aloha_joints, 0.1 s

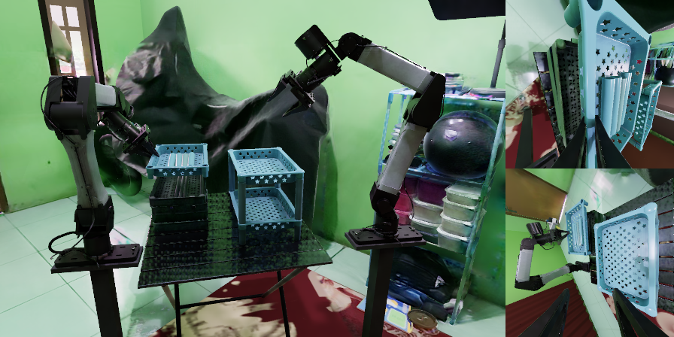R joints 68 74 100 -67 4 76, 132 -102 373, 34 67 -66, -3 -70 -72, 60. L joints -3 80 70 -61 38 -15, 288 280 198, 22 -62 -75, 0 -77 64, 12. Camera -832 102 504, 94 -13 -31, -13 -99 0
[-0.061, 1.402, 1.223, -1.067, 0.656, -0.254, 0.13, 1.194, 1.298, 1.751, -1.177, 0.074, 1.332, 0.64]

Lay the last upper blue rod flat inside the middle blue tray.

[-0.059, 1.401, 1.155, -1.045, 0.677, -0.237, 0.00, 1.197, 1.306, 1.760, -1.148, 0.093, 1.318, 0.63]
